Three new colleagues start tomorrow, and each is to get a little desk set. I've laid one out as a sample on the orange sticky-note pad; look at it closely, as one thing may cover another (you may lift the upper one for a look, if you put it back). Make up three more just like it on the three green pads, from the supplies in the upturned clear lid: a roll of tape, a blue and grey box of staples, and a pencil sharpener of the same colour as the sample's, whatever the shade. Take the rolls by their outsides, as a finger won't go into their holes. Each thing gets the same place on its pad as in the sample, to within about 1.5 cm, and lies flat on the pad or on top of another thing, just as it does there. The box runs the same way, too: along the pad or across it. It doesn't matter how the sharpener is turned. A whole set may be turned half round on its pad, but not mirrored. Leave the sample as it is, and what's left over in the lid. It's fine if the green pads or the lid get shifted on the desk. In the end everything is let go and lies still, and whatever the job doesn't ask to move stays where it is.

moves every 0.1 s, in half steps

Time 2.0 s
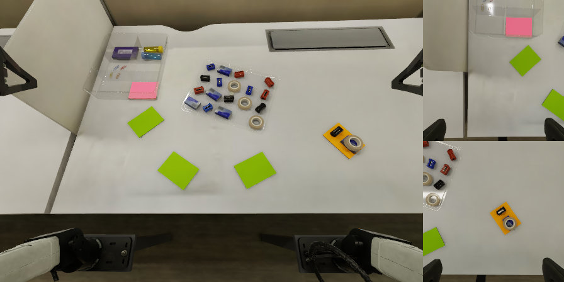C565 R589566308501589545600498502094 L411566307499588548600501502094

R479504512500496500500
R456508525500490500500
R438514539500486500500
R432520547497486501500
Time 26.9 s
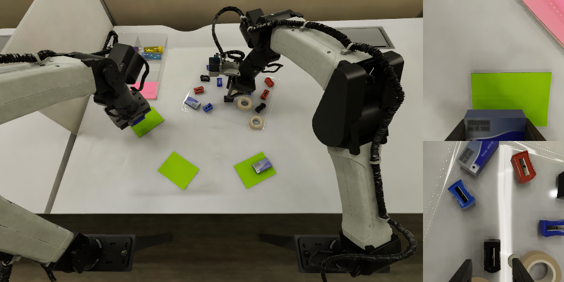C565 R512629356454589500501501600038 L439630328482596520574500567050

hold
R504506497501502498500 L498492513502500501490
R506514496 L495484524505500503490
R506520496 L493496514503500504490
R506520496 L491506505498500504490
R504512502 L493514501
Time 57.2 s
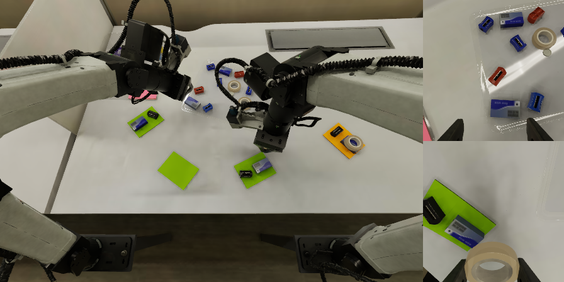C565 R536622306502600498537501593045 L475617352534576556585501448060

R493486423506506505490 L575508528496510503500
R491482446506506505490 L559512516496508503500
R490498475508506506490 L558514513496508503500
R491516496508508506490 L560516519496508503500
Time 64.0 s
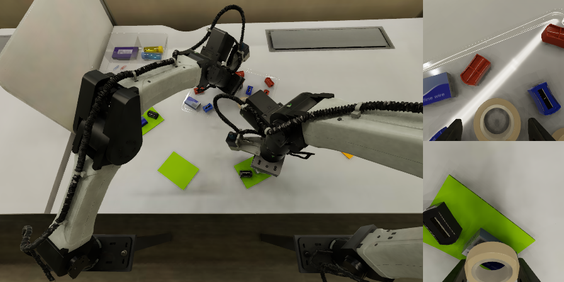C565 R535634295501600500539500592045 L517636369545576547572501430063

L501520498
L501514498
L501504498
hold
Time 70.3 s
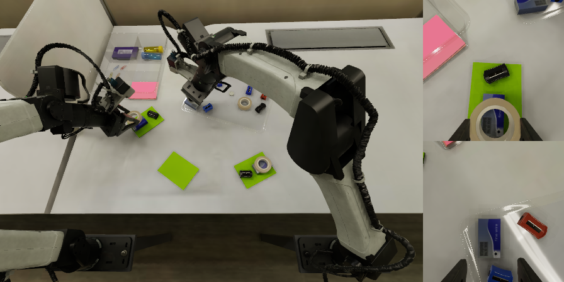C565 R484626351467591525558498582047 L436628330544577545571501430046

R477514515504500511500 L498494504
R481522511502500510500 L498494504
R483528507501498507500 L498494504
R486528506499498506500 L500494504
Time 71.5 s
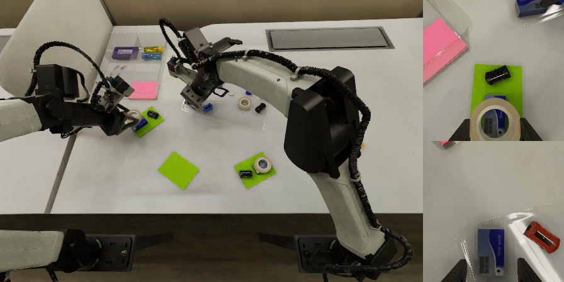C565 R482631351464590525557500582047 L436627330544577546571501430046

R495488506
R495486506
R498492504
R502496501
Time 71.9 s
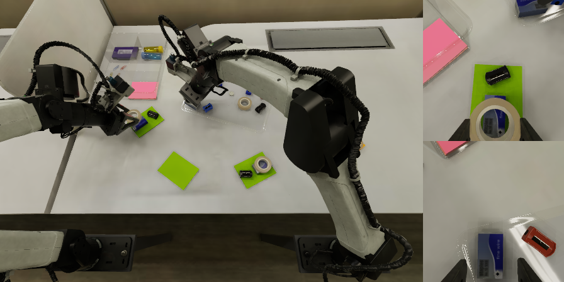C565 R481630352462589526557500582047 L436627330544577546571501430046

hold
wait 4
R503506495500502500500 L508508497498502499490
R502510492501504503500 L516514495
R502516492 L513520495
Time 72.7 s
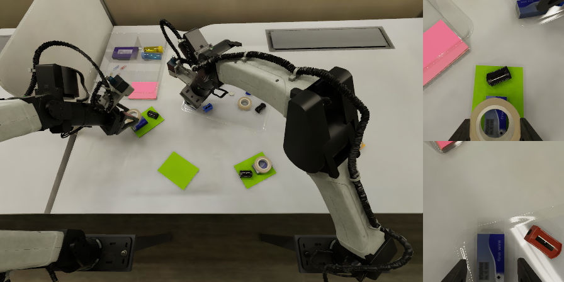C565 R482633352463590525558501582047 L436626331544576547571502430046

R500506496 L511530492
R494490504506502505500 L510538489
R494490504507500504500 L512546486491502500490
R496494500 L511548487491502500490
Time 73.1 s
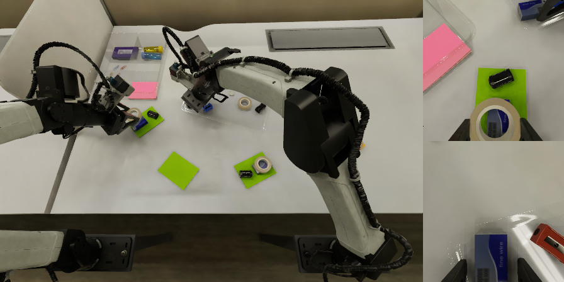C565 R482636352463589525559501581047 L436627332544575549571504430046

R496496498 L512552486489502499490
R498496499 L511552483489502499490
R498496499 L505550485489500499490
R498498499 L500546487489498499490
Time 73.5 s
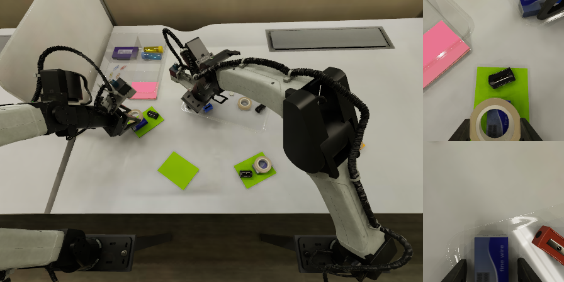C565 R481637352462589526559501581047 L436629332544575550571505430046

L500544487489498499490
L501542485487498498490
L502540483487498498490
R502498496 L502538483487500498490
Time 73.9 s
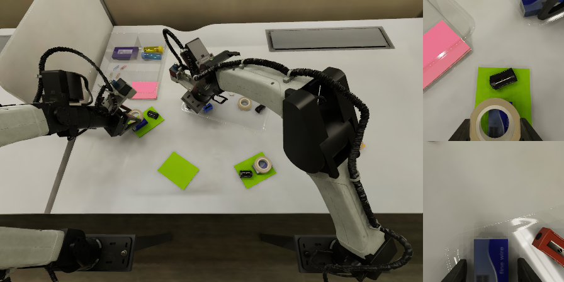C565 R481637352462588527559501581047 L436630332544575550571505430046

R501496498 L502538483487500498490
R502496496 L504538482487500498490
R503496495 L504534484489500499490
R502496496 L503518490494500499490
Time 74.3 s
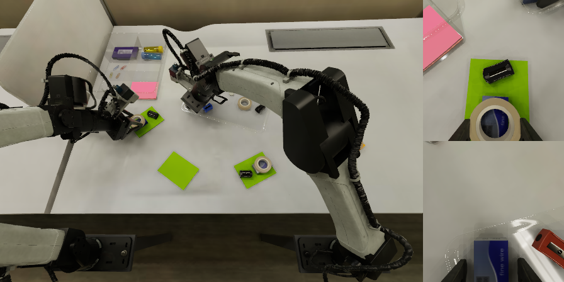C565 R481638352462588527559500581047 L436634330544577547571502430046

R502496496 L501504498
R502496496
R502496496
R502496496
R504496497
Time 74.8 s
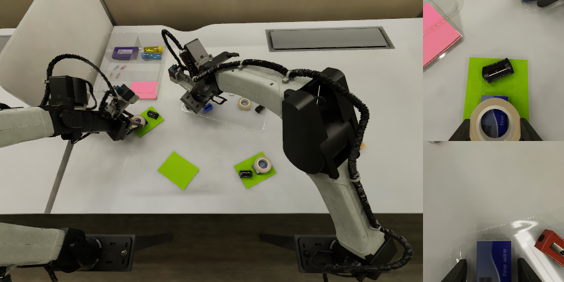C565 R481638352462588527558500581047 L436634330544577546571501430046

R505496498
R505496498
R504496500
R504496500
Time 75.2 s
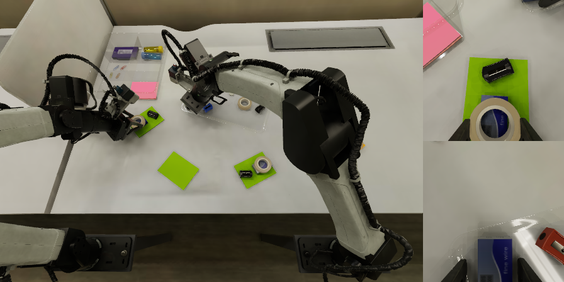C565 R481637351462589527558500581047 L436634330544577546571501430046

R502496501
R501496503
R500496504
R500498504
R500496504
R500496504
R500498504
R500498504
R498498504
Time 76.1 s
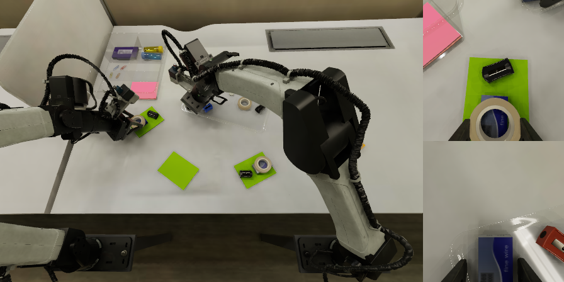C565 R481637351462589526558501581047 L436634330544577546571501430046

R499498502501500503471 L500500500500500500516
R499498502501500503471 L500500500500500500516
R499496502502500501486 L500500500500500500511
R496498503502500501491
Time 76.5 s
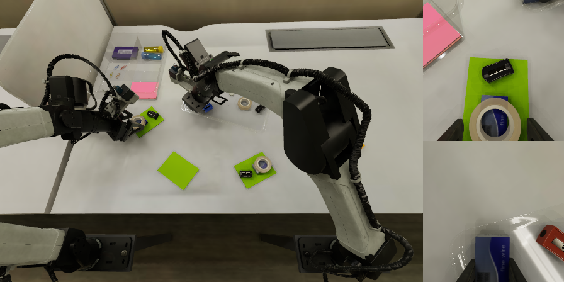C565 R481637351463589526558501581028 L436634330544577546571501430060

R496498503502500501491
R498498504502500501491
R498480504 L500482500
R498464504 L500464500
R498448504 L500444500
R496432504 L499426502
R494426486 L496402504503500499533
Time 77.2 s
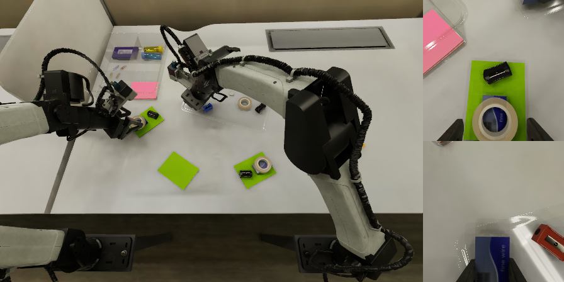C565 R481633351463589526558501581028 L436629331544577546571501430069

R495428464 L496394500502500501533
R498436445 L495392493498500499516
R496460449 L495418487
R493482437 L491430482
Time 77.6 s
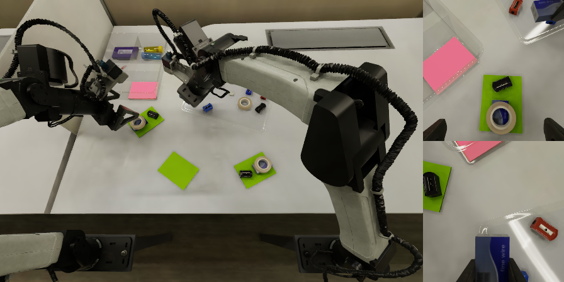C565 R480622345460587528557500582028 L436616333544576548572503430093

R497498425496504496490 L485436481494500499500
R500502415496504496490 L481426484
R490488417 L487434487
R482478424506504505490 L494450486
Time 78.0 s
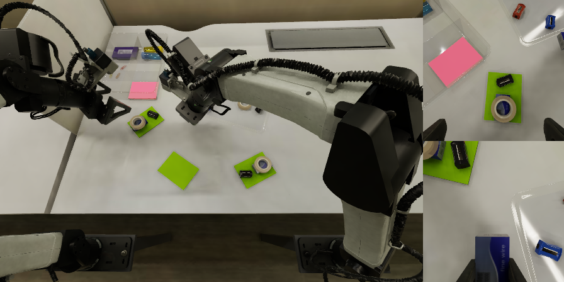C565 R481623329464590523557501582028 L433609333542577547574501432093

R482478429506506505490 L502470483500506500500
R482484429506506505490 L503474486500506500500
R484490428504508504490 L503472490504506500500
R487496427504508504490 L503470495504506500500
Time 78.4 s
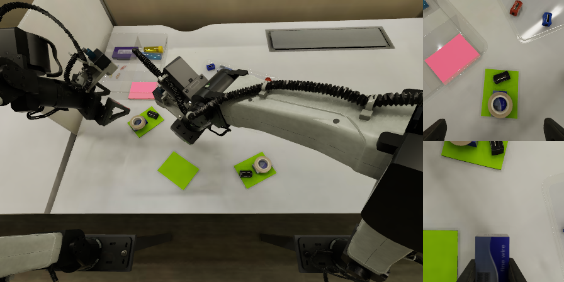C565 R480620315464590524556501583028 L433609331543578545573499432093

R487498427504508504490 L502472496507506499500
R485498426504508504490 L502480496505504498500
R484498428504508504490 L502492496
R486504429505508503490
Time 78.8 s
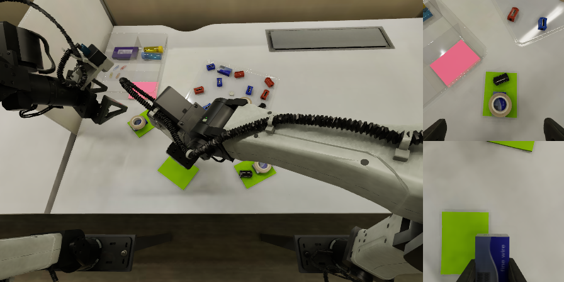C565 R479621300464590524556500583028 L433605331544577546572501430093

R487508436505508503490
R491510446504508502490
R491510460503508504490
R493504479504508504490
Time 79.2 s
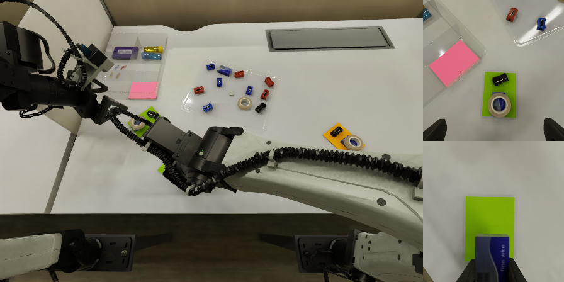C565 R478622290464590524557500582028 L433605331544577546571501430093

R494512495504508504490
R492518503504506504490
R493524505505506503490
R494524504504504502490
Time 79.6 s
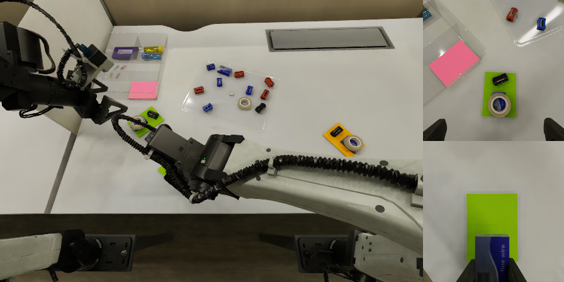C565 R478624289464589526558500581028 L433605331544577546571501430093

R492524503
R492526503
R492530503
R493532501
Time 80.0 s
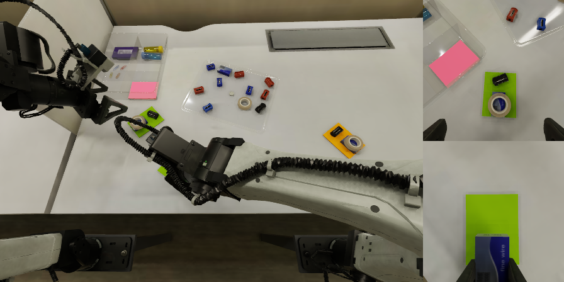C565 R478625289462589526559501581028 L433605331544577546571501430093

R493530501
R493528501
R495526502
R496528500
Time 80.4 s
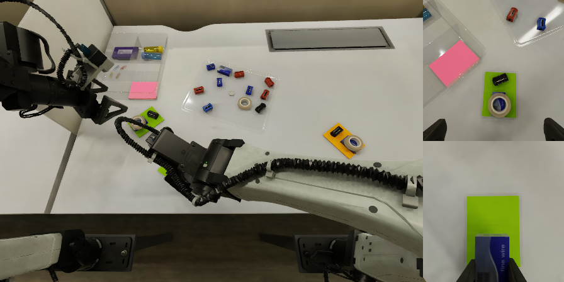C565 R478626289461588527558501581028 L433605331544577546571501430093

R497528501
R497528501
R500528500
R500524500
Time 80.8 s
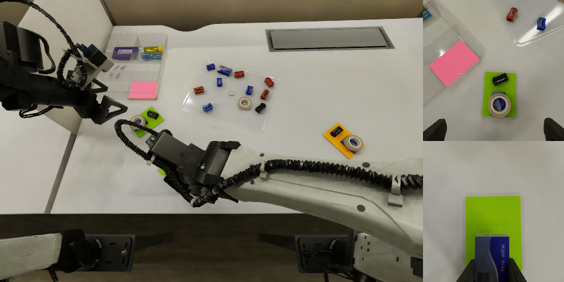C565 R477628289463589527559500581028 L433605331544577546571501430093

R502514501
hold
hold
hold
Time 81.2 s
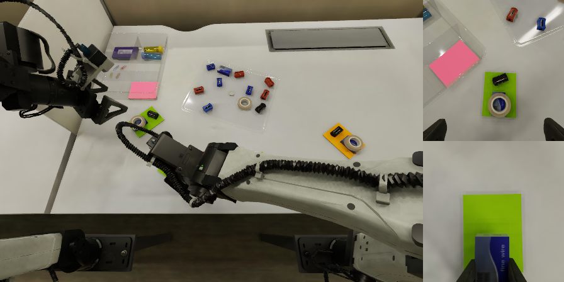C565 R477629289463589528559499581028 L433605331544577546571501430093

hold
R504506506
R507512512
R508518511
R505522507
R504524506
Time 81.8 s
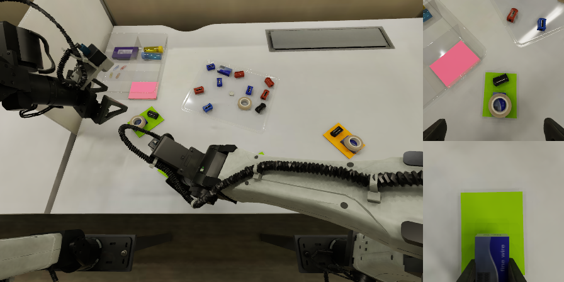C565 R478631289463589528559499581028 L433605331544577547571501430093

R503522508
R503522508
R503520508
R501516507
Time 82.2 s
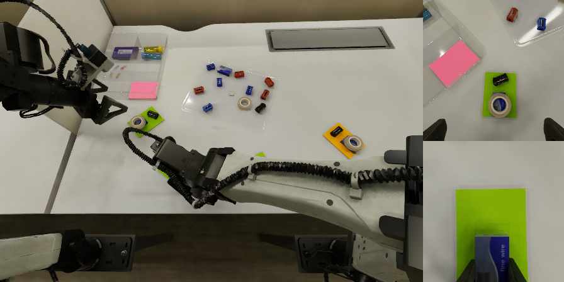C565 R478634289464589528559499580028 L433606331544577546571501430093

R499512502
R495510497
R496510496
R497508496
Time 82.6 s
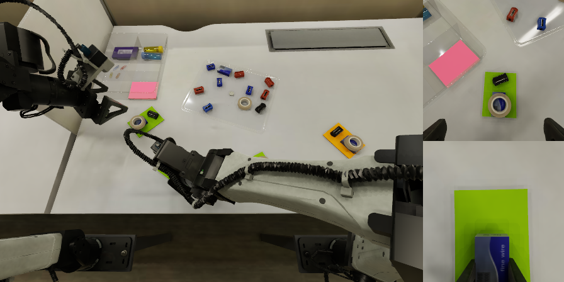C565 R477636289463589528559499580028 L433606331544577546571501430093

R500506500
hold
R501504498
R501504498
R503504499
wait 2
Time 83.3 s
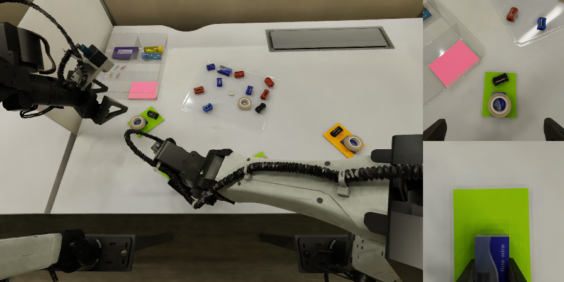C565 R477637289463589528559499580028 L433606331544577546571501430093

hold
hold
R500500500498498499516
R500500500498498499516
R500500500498498499511
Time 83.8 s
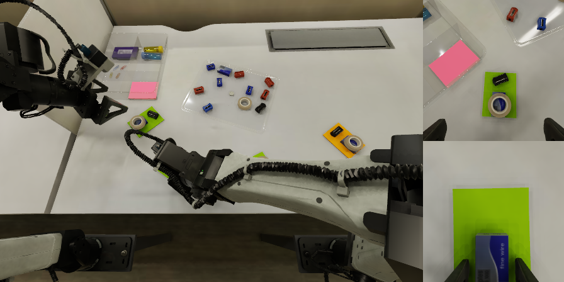C565 R477637289464589528559499580043 L433606331544577546571501430093

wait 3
R497480496
R497462496
R498442499
R497424501
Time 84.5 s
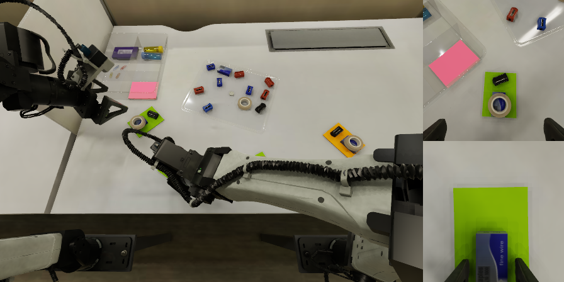C565 R478635289466590527559499581043 L433606331544577546571501430093

R518420518499500502500
R540418536499502502500
R557418553499504502500
R546432543
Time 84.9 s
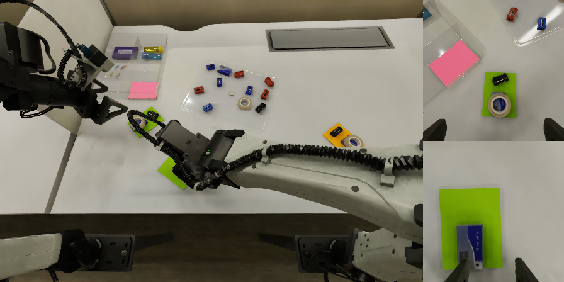C565 R484629295468591527562499579043 L433606331544577546571501430093

R545442540500502500500
R549450540498500499500
R557450546496500498500
R548448544
